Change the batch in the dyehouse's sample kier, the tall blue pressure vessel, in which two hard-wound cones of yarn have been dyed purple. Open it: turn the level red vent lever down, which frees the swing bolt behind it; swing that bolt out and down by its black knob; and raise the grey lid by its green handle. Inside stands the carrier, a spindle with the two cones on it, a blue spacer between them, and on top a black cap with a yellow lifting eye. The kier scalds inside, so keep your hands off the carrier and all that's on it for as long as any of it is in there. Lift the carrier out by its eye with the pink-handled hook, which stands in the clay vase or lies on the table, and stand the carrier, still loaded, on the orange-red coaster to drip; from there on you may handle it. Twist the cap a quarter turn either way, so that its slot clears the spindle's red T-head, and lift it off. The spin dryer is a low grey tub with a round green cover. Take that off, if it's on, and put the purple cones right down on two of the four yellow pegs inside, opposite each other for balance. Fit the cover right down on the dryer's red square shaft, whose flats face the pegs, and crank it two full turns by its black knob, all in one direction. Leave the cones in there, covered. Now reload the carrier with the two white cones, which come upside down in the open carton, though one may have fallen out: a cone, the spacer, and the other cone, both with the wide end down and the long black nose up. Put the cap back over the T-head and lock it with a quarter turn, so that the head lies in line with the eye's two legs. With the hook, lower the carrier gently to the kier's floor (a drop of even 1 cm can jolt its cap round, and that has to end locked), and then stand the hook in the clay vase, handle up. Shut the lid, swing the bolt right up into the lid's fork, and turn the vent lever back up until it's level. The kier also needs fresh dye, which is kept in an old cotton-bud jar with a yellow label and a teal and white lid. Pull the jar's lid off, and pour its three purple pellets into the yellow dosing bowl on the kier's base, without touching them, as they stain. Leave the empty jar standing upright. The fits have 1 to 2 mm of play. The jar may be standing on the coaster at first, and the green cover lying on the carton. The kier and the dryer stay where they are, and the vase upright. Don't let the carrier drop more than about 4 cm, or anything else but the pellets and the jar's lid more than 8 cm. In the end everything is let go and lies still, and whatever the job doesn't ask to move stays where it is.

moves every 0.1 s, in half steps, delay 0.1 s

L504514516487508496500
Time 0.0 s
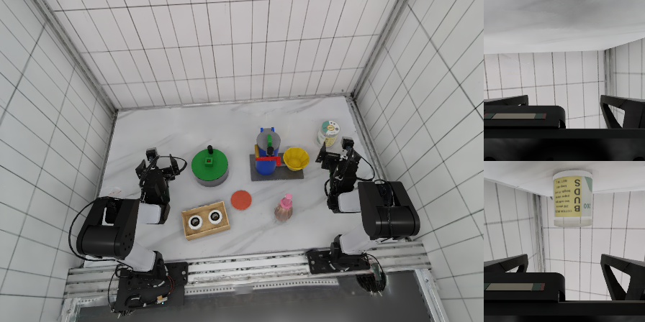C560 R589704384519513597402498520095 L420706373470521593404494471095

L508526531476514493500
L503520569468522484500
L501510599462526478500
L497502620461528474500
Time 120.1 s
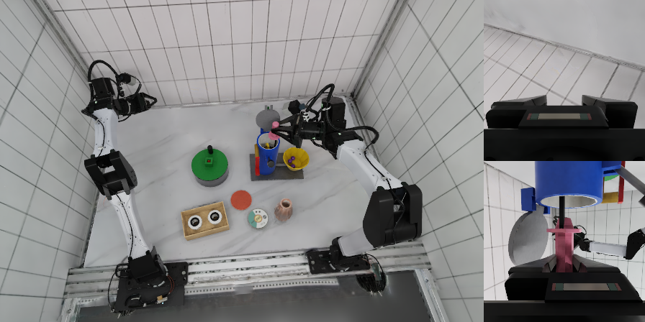C560 R522670378408526530469501405021 L410691430551553568417552521047

hold
hold
hold
R500496497
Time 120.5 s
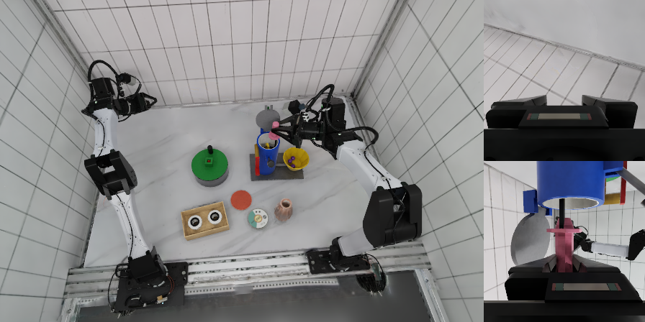C560 R523670379409526532467501405021 L410691430551553568417552521047

R500496497
R500496497
hold
hold
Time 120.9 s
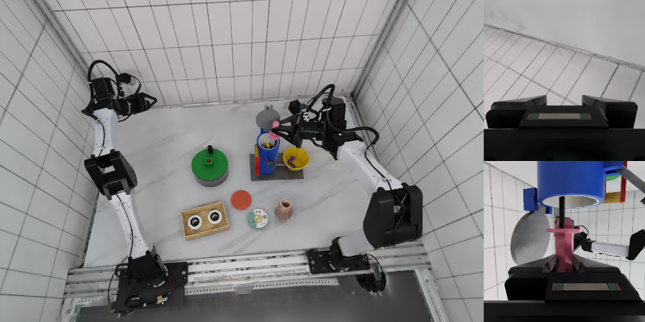C560 R523670379409526532467502406021 L410691430551553568417552521047

hold
R494500500
R487500498
R483500500
R479500498
R477500500503498500490
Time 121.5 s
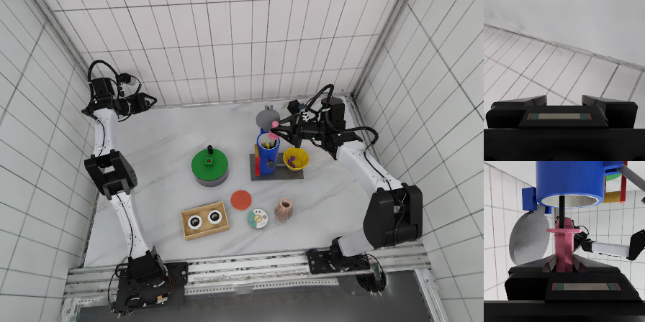C560 R522670378409526532467501406021 L410691430551553568417552521047

R479500501
R480502503
R479504504
R477506505497500500490
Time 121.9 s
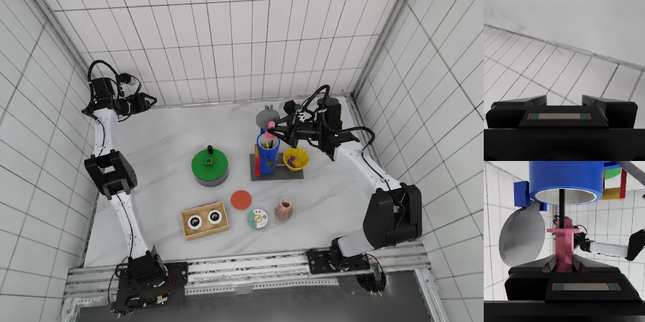C560 R519669378409526532468503405021 L410691430551553568417552521047

R480508505
R486506505
R490506507
R493506507
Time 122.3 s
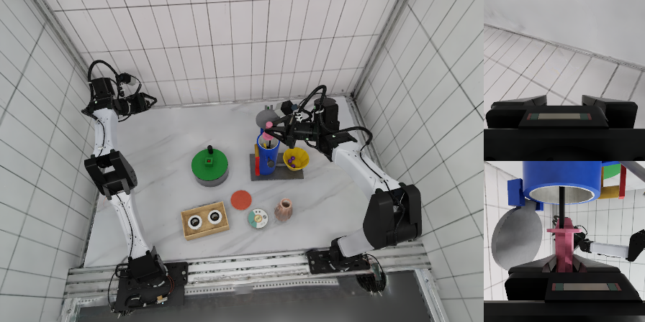C560 R517669378409527532467502406021 L410691430551553568417552521047

R491506506
R491506506
R491506506
R496504504
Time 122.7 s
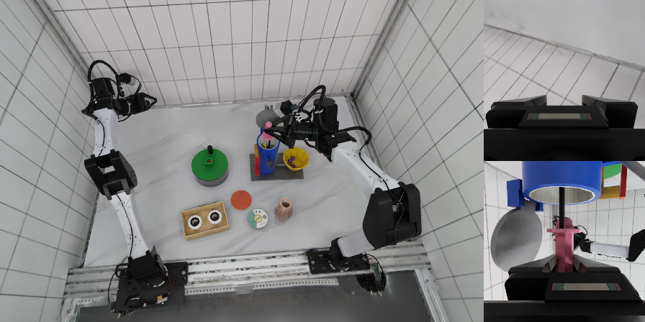C560 R517670378409527532467502405021 L410691430551553568417552521047

hold
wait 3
R500490500
R501484499499500499490
R504472499
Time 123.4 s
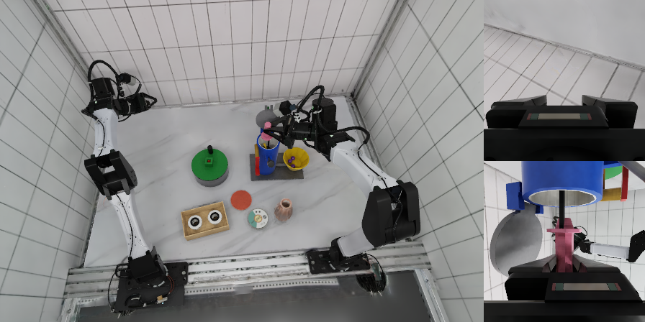C560 R516670378409527532468501405021 L410691430551553568417552521047

R509466497
R510472496497500500490
R511474497
R509476497
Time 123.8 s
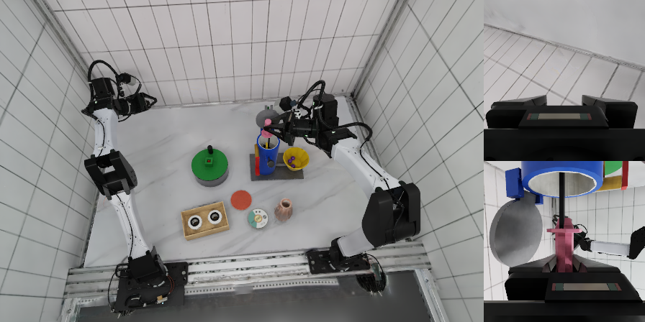C560 R516667378409528531468500405021 L410691430551553568417552521047

R507476499
R507478499507500502490
R507478499507500502490
R507478499507500502490
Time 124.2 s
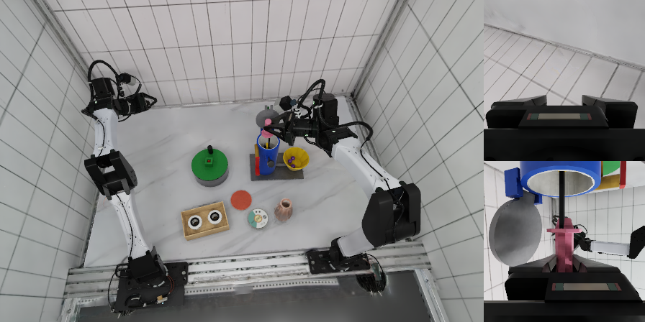C560 R516667378409528531468499405021 L410691430551553568417552521047

R507478499507500502490
R504480499507500502490
R503480497506498503490
R501482496
R500484494
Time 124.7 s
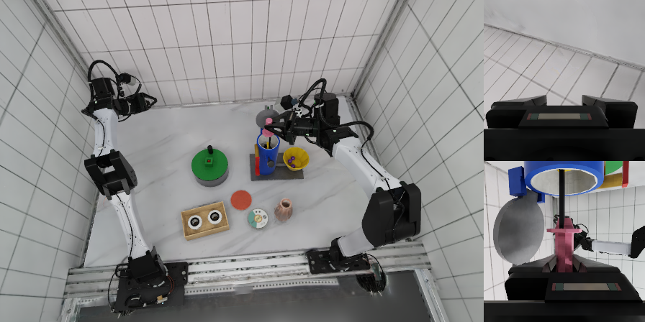C560 R517666379409528532467499406021 L410691430551553568417552521047

R499486493
R499490493
R499494496
hold
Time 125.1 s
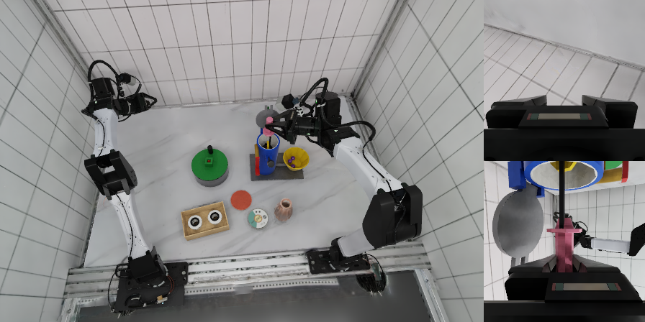C560 R517664378409526531468501405021 L410691430551553568417552521047

hold
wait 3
R499496499497500497490
R501492496493500496490
R500470494490500496490
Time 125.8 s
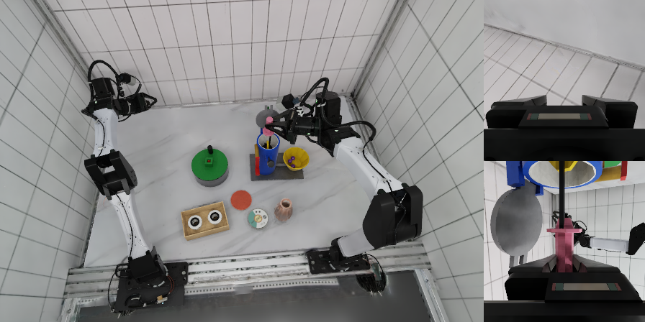C560 R517663378409526531468501405021 L410691430551553568417552521047

R500456494486502497490
R500444494485502496490
R500440497483502494490
R499442499480502494490
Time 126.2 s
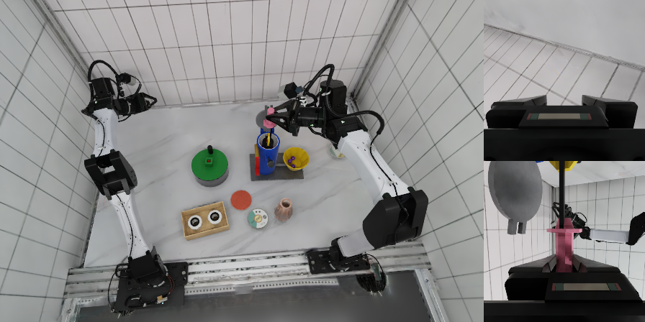C560 R517650378409525531468503405021 L410691430551553568417552521047

R499450501477502494490
R499462504475502494490
R499464504473502493490
R497464506476502493490
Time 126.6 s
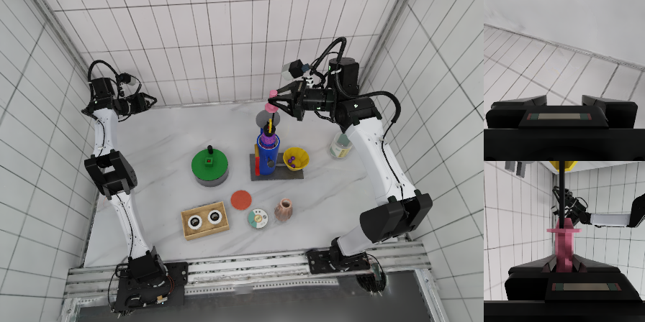C560 R517632377408524532468504405021 L410691430551553568417552521047

R497466506477502494490
R496478510479504493490
R496486515480506494490
R480490494483508494490
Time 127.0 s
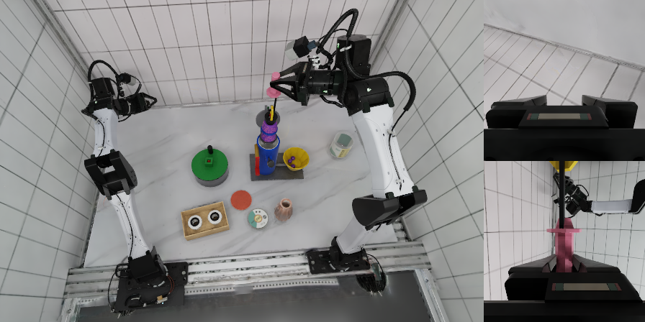C560 R518618377408523532468506405021 L410691430551553568417552521047

R465490473487510496490
R447502454487512496490
R444502445490514498490
R447504437494514500490
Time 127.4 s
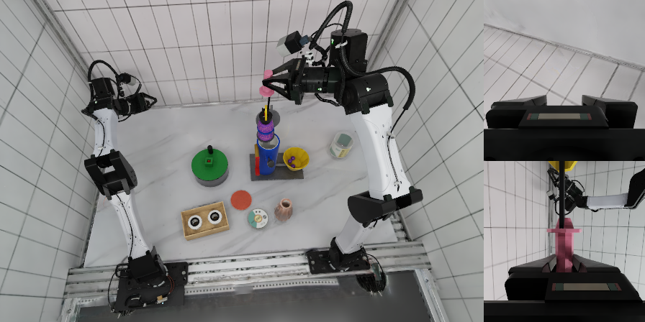C560 R511614371408525531469504405021 L410691430551553568417552521047

R448504441500516503490
R447520446501512504490
R446534450501510507490
R447554451503496506490
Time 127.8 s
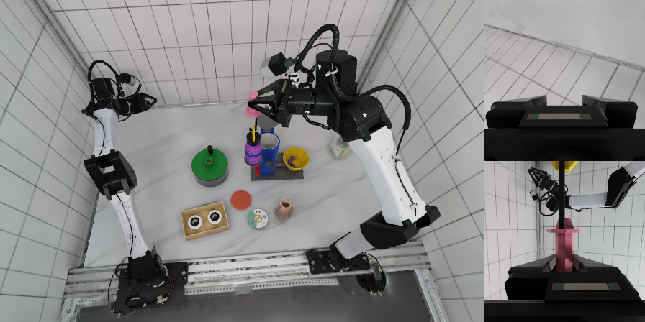C560 R502615354408525529471503404021 L410691430551553568417552521047

R447564448504482507490
R460574461506470506490
R466584468506460506490
R472596477506452506490
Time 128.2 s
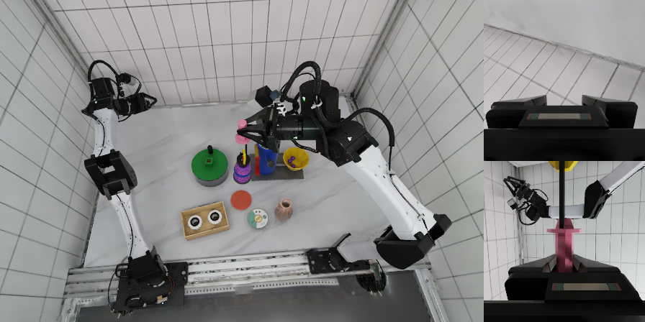C560 R496628343405526517482500402021 L410691430551553568417552521047

R475610480504448504490
R485612484506448503490
R486616486504446501490
R490622496501454499490
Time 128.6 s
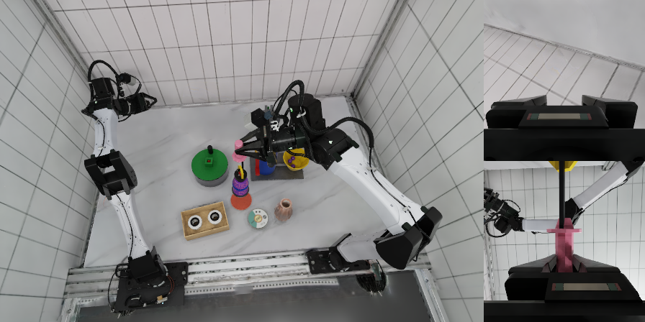C560 R493643339403525494506500400021 L410691430551553568417552521047

R496628499499460496490
R497606500499474496490
R500582497499482499490
R502556493496488499490
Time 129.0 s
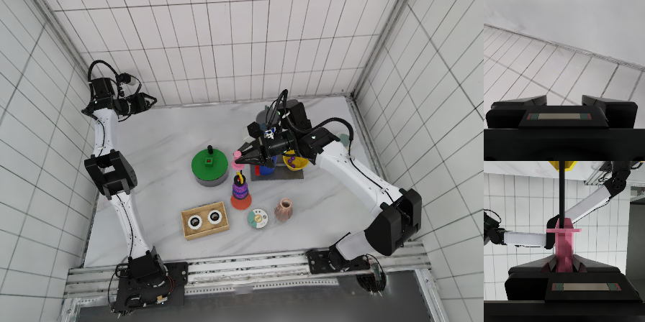C560 R492657340406526479522503403021 L410691430551553568417552521047

R500538494496492499490
R499532496493494498490
R499532499492496497490
R499534499490496496490
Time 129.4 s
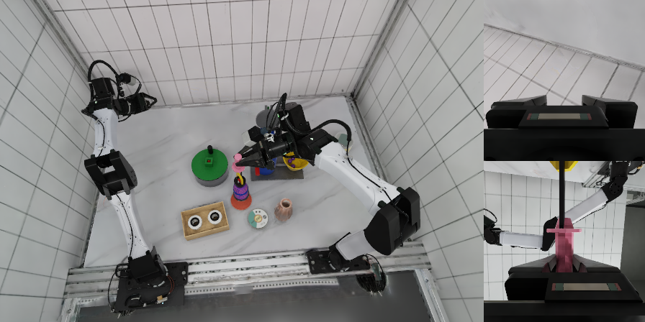C560 R492659339406526478525506403021 L410691430551553568417552521047

R499536499489496494490
R499534499489498494490
R500526497490500496490
R501512496494500497490
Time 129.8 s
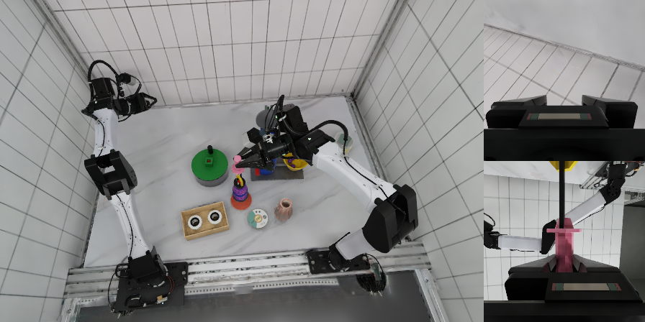C560 R492662339407526476526503403021 L410691430551553568417552521047

hold
R500494500
R500494500
R500494500
R500494500
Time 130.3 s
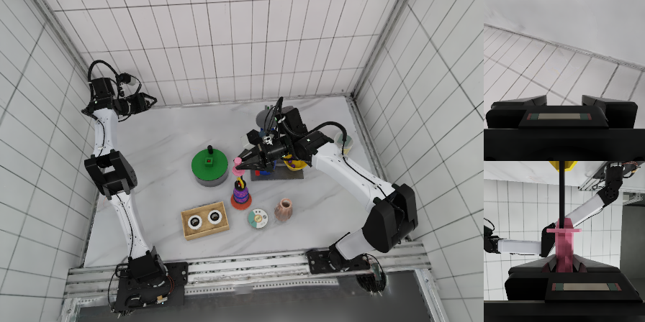C560 R492664339407527475526502403021 L410691430551553568417552521047

R500496500
R500496500
R500494500
R500496500
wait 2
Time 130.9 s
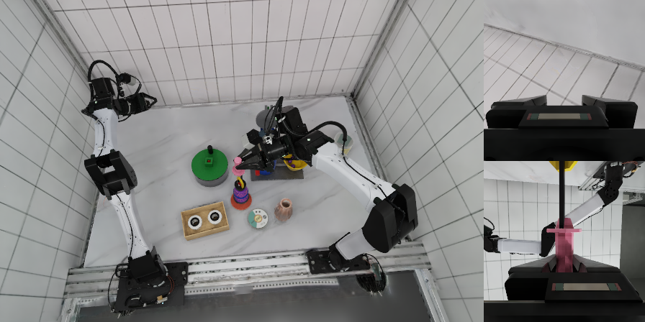C560 R492663339407526475526502403021 L410691430551553568417552521047

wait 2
R497502500
R496504499501500501490
R496512499503500503490
R496522499506500503490
R496534499
R496538499
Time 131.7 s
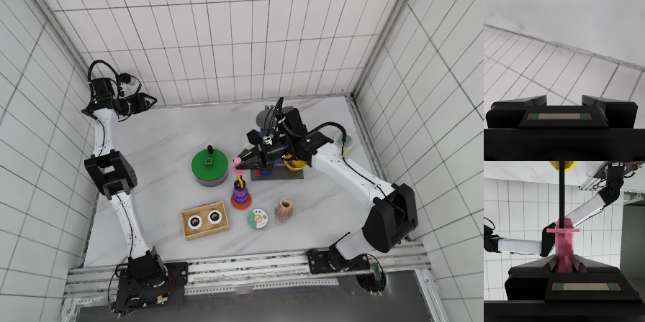C560 R492665339407526476526502403021 L410691430551553568417552521047

R497530500
R497526500504500501490
R499526501
R497528500500500500490
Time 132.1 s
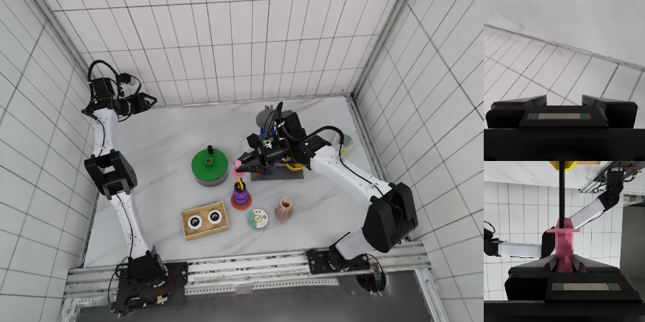C560 R492668339407526476526503403021 L410691430551553568417552521047

R497528500
R499528499
R499530499499500499490
R499528496
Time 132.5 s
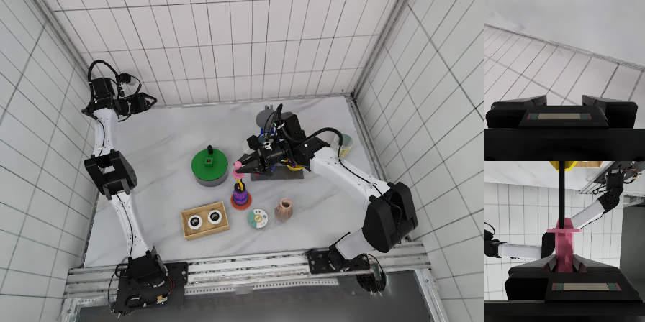C560 R492670339406526476526503403021 L410691430551553568417552521047

R499526496
R500526497
R499526499
R499526499
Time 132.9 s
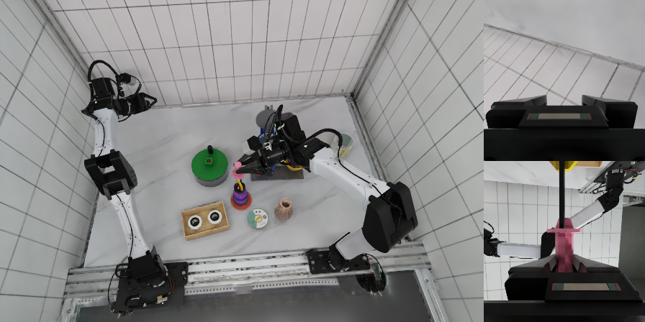C560 R492670339406525475527504404021 L410691430551553568417552521047

R500522500
R501516501
R500512503
R500510503
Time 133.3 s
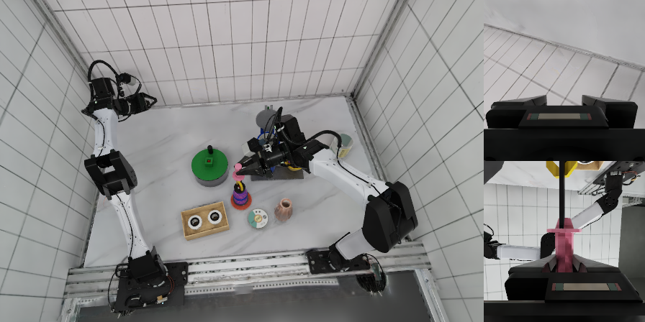C560 R492672339407525475527503404021 L410691430551553568417552521047

R500508503
R500504503
hold
hold
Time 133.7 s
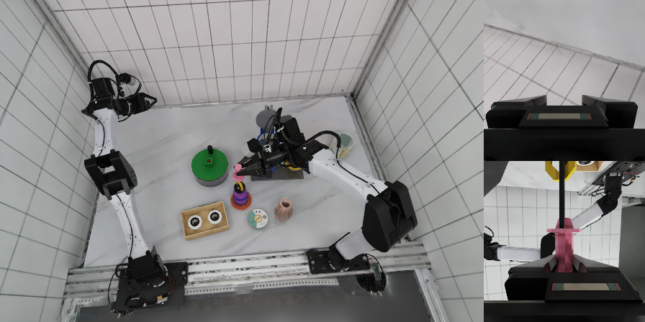C560 R492673339407525475527502404021 L410691430551553568417552521047

hold
R508500503499500499490
R517496503496498499490
R527494507
R534486512
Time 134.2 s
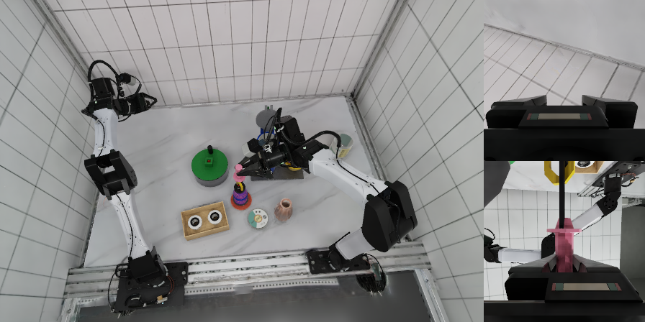C560 R493674339407527475526500403021 L410691430551553568417552521047

R539480515499496504490
R541480510499494504490
R542456515506500506490
R544430519513504507490
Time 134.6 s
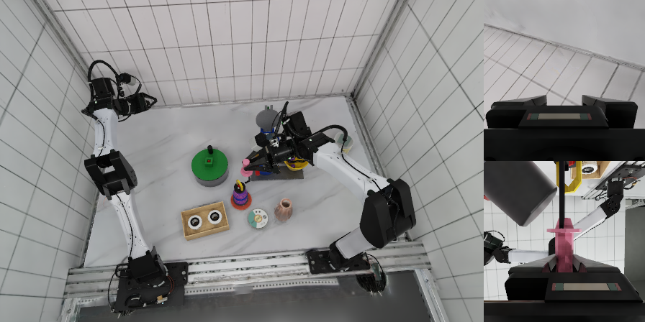C560 R499674344407528478523499403021 L410691430551553568417552521047

R558432499514530509490
R572446477514554509490
R588472445504572504490
R590476449499578501490
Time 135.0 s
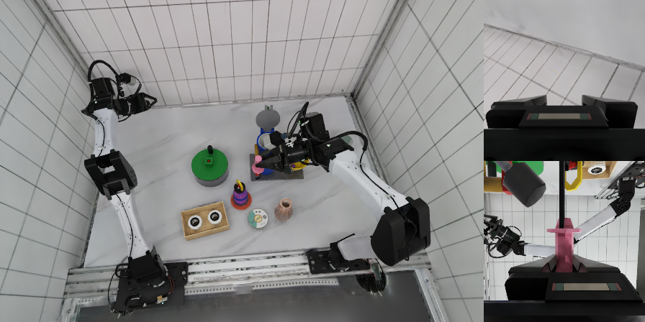C560 R509670343404529495506503400021 L410691430551553568417552521047

R590492457492582500490
R591512459483582497490
R581518452486570500490
R573516446490558504490
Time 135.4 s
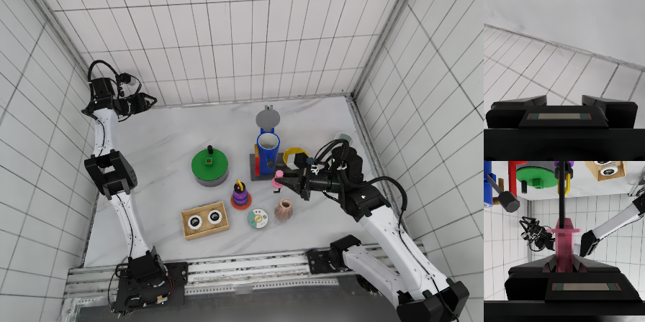C560 R524668332409528531469503405021 L410691430551553568417552521047

R544518468497538506490
R523524497499524504490
R511528517497516500490
R504518516500510500490
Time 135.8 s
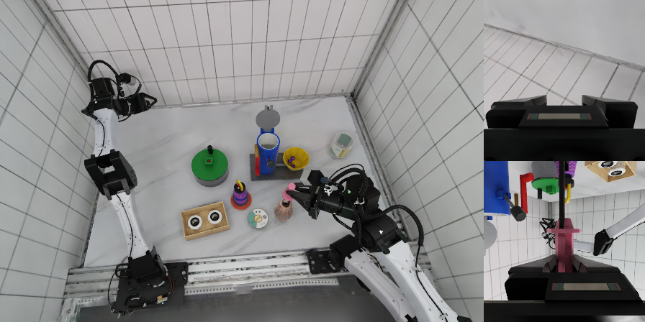C560 R530672325415527545453501412021 L410691430551553568417552521047

R503496509506506503490
R501486507508504503490
R500484506508504503490
R501484504508502503490
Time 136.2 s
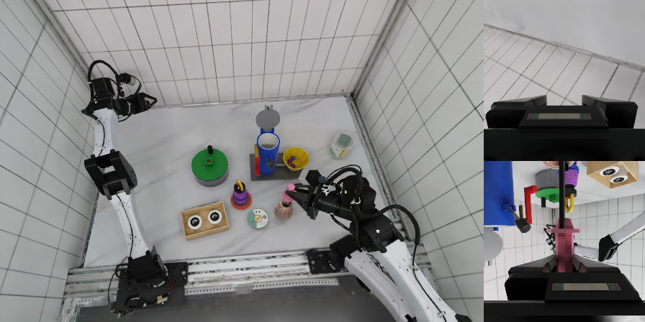C560 R531675326416529547451499413021 L410691430551553568417552521047

R501484504510502504490
R501484504510502504490
R500484503508502503490
R500484503508502503490
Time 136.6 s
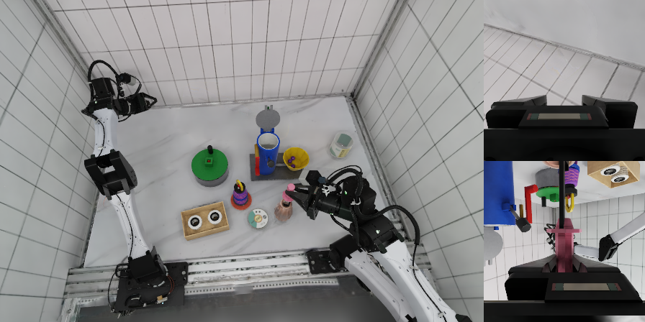C560 R531674326417528547451500413021 L410691430551553568417552521047

R500488503506500503490
R499490501
R499494501
R497496497
